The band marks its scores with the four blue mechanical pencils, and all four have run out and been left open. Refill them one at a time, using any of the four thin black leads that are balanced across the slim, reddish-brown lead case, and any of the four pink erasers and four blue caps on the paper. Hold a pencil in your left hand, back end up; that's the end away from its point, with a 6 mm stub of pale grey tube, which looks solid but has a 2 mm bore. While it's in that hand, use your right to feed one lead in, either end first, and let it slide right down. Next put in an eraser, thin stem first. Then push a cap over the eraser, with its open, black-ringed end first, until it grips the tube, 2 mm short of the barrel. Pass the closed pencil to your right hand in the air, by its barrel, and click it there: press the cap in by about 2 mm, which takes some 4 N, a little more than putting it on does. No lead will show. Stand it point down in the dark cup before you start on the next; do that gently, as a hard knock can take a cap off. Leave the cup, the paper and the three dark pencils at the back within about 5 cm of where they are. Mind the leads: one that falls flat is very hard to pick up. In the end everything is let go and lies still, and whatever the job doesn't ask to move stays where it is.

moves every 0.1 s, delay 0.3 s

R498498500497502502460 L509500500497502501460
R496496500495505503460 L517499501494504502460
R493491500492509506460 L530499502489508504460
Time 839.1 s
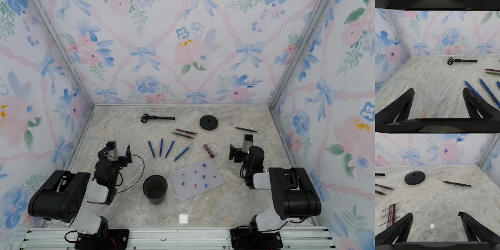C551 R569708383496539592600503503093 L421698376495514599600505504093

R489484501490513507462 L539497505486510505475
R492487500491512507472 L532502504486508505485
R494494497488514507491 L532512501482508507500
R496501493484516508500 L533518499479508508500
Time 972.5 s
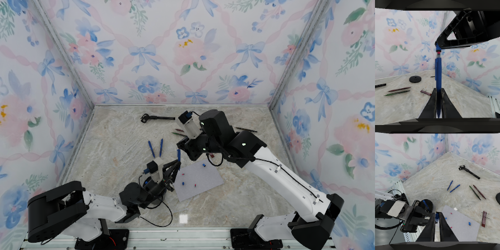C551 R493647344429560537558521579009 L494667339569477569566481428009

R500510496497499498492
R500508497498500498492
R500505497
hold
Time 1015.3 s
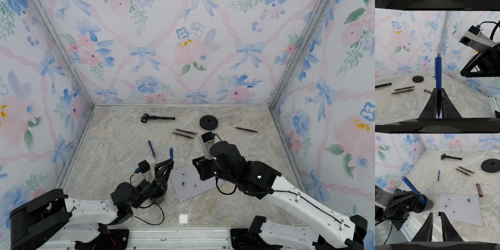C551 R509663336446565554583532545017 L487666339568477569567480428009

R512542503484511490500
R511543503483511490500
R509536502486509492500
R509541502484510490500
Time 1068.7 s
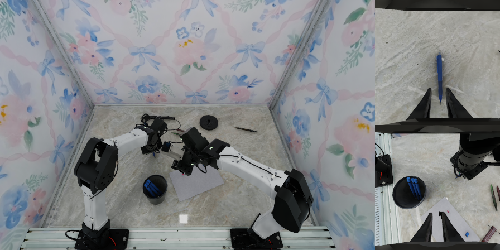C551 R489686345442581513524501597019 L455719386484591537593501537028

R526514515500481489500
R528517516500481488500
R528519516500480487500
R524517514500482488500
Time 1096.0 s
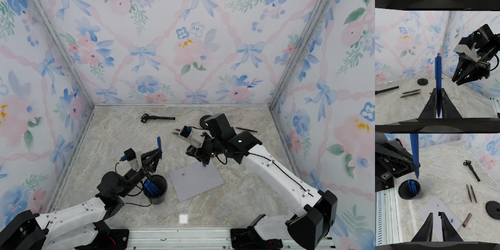C551 R502670348437574523531496595017 L476659346568476569566480428009

R507544503495490482500
R505543503496490481500
R504537503497491484500
R502539503496490483500
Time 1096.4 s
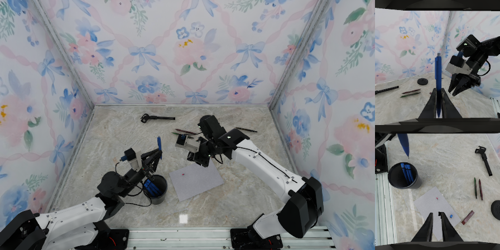C551 R504681349447583516522495597017 L476659346568476569566480428009

R499541501496489482500
R498536500496490483500
R497539499495490482500
R497540500495489481500
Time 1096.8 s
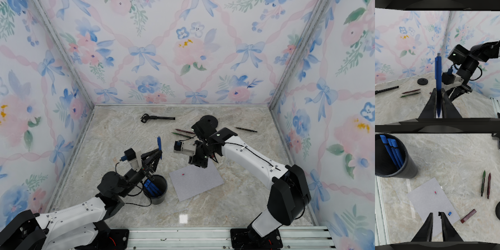C551 R504693351461591511514493599017 L476659346568476569566480428009

R496536500496491483500
R496536498495491483500
R497532496495492484500
R496528497495493485500
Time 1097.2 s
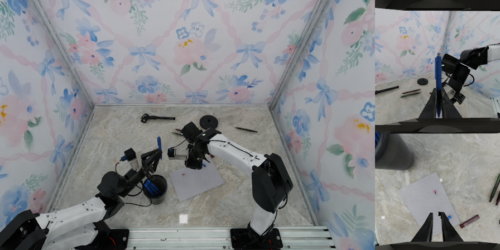C551 R501705353475597507503494600017 L476659346568476569566480428009

R498526496495494486500
R502520494495495489500
R502517493495496490500
R502515493494496491500
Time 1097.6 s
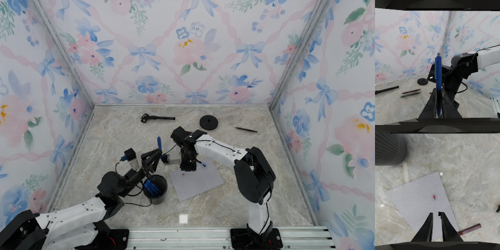C551 R499713354487599505496494600017 L476659346568476569566480428009

R500515493494496491500
R501517492494496491500
R502516491494497491500
R502516491494497491500
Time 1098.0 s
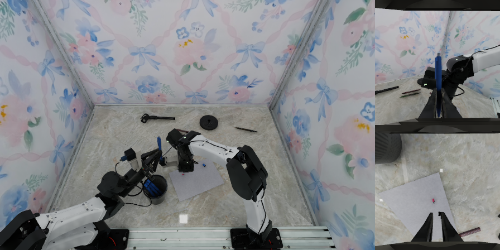C551 R497716354492600505492494600017 L476659346568476569566480428009

R502514492494497492500
R504512491494498493500
R506510491494498494500
R507508491494499494500
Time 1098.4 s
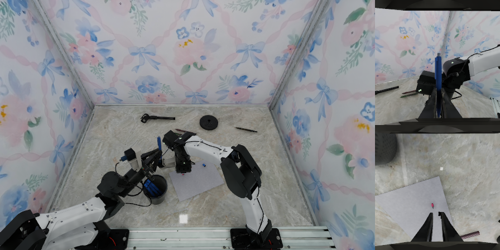C551 R495719354496600505490495599017 L476659346568476569566480428009

R506508491494499495500
R506508491494499495500
R506508491494499495500
R505507492494499496500
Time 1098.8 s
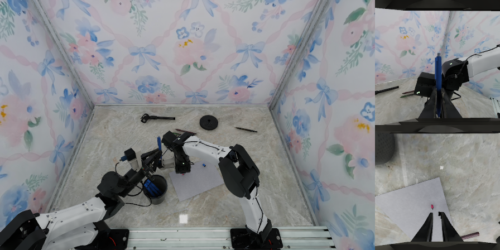C551 R496719354497600505489495599017 L476659346568476569566480428009

R503505493496499497500
R501501495
R500500497
hold
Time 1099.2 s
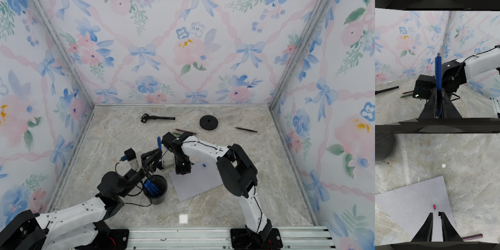C551 R497721353502600501488500599017 L476659346568476569566480428009

hold
hold
hold
R498502500500498501500 L500500500500500500490
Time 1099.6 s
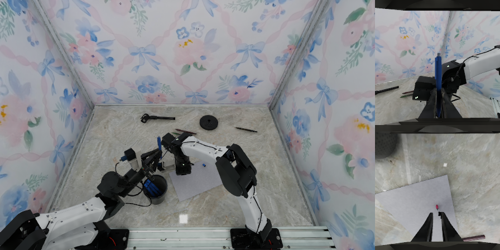C551 R497721352502600500488501599017 L476659346568476569566480428009

R497505499500496501500
R497508499500494500500
R497511499500493500500
R498511499500494500500
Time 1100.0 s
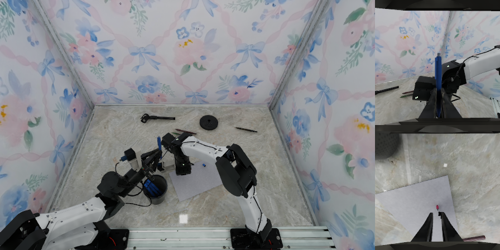C551 R497721352501600499487501599017 L476659346568476569566480428009

R499511499500496500500
R501512498
R502513497
R502514497
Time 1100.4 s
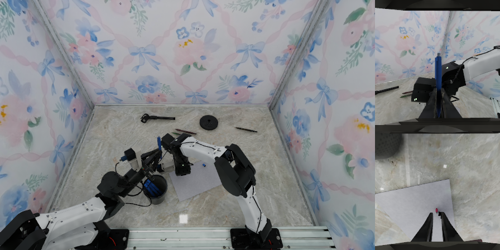C551 R496722352501600500481500598017 L476659346568476569566480428009

R501512498
R501511498
R502510497
R503509497
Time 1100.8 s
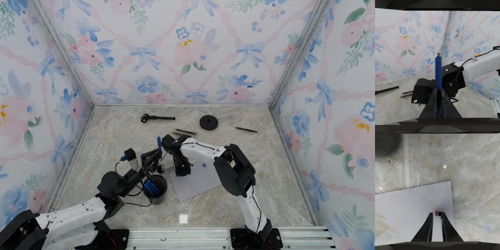C551 R496724352500600500480500598017 L476659346568476569566480428009

R503508497
R502507497
R502507497
R502507497
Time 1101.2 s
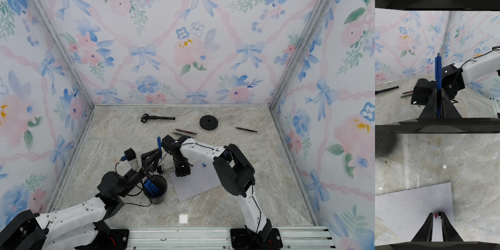C551 R496725352500600500480500598017 L476659346568476569566480428009

R502506497
R501504498
hold
R501502499
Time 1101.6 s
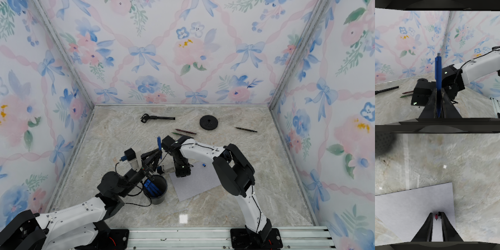C551 R496726352501600500480500598017 L476659346568476569566480428009

R501501499
R501501499
R501501499
R501501499
R501501499
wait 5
R501500499500500500482
R501500499500500500482
R502501498499500499496
R502500498
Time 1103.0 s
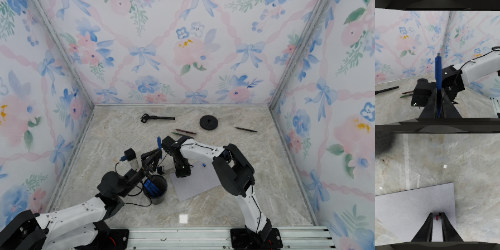C551 R496726352500600500480500598005 L476659346568476569566480428009

R501500498
R502500498
R501500498
R501500498
R501493498
R501486498
R506476499500503504497
R508466503502506511497
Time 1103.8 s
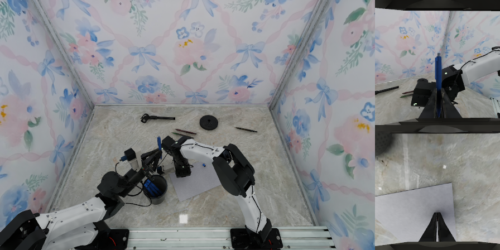C551 R496726352501600500480500598004 L476659346568476569566480428009

R510451507504510519497
R509437511507513525497
R505429517509515529497
R501429516509515530497
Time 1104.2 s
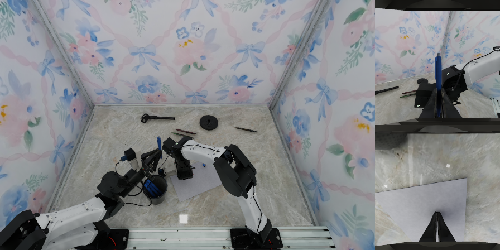C551 R501724346500600494481506598004 L476659346568476569566480428009

R498432512508515529497
R497434510507515529497
R496432510507515529497
R495430510507515530497
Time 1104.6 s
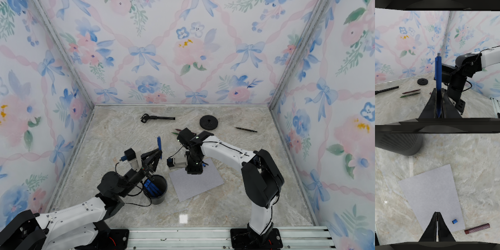C551 R505705348474597501497499600004 L476659346568476569566480428009

R493428510507515530497
R492428509507515530497
R490427509507515530497
R489426509507516530497
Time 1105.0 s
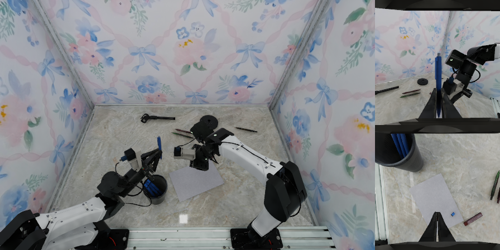C551 R506691348456590507510497599004 L476659346568476569566480428009

R488425509507516530497
R487423509508516530497
R485423510508516530497
R484422510508517531497
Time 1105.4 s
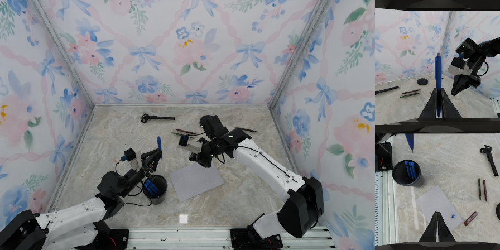C551 R504675347438577515524500597004 L476659346568476569566480428009

R480421511508517531497
R477420509509516532497
R473419510510517532497
R473419513511518532497
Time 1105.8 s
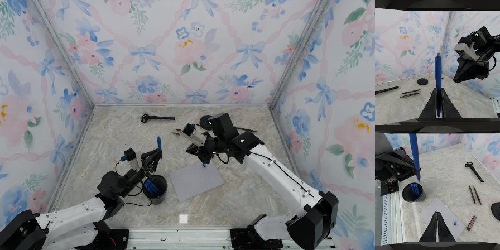C551 R499659347425560527539507592004 L476659346568476569566480428009

R472423515511519531497
R472428517511519531497
R474437519510518529497
R478446520510516527497
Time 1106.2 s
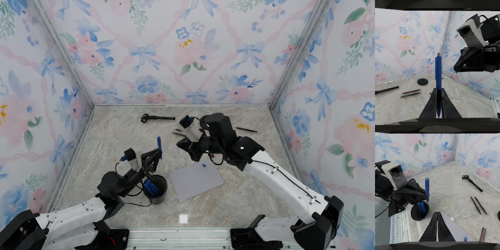C551 R490648347419546536546513588004 L476659346568476569566480428009

R487453520509514522497
R491456518509512520497
R493454515510511520497
R495456512509509518497
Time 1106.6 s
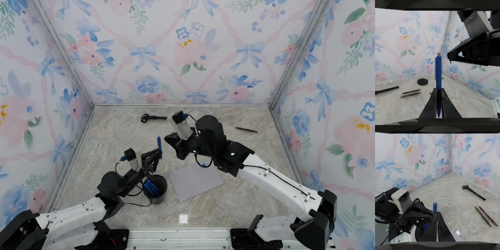C551 R480644349417533545553519583004 L476659346568476569566480428009

R497462509509508516497
R499464508508507514497
R499466505508505513497
R499466504508504512497 L501501498
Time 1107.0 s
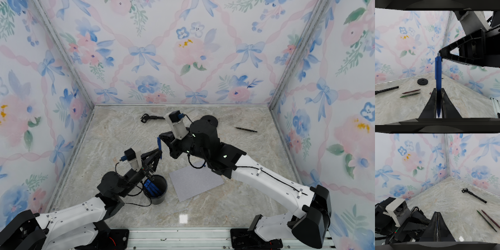C551 R477643351418528550556521580004 L476659346568476570567480428009

R499468503507504512497 L502501498
R498470502507503511497 L502501498
R498471501507503511497 L502501497
R498472500507502511497 L502500497
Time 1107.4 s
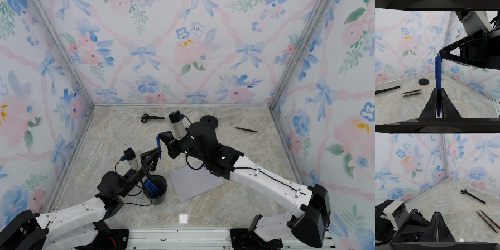C551 R476643351419525553558521579004 L476659347567476571568479429009

R498471500506502510497 L503500497
R498471500506501510497 L503501497
R499471500505501510497 L503501496
R499471500505500510497 L503500497
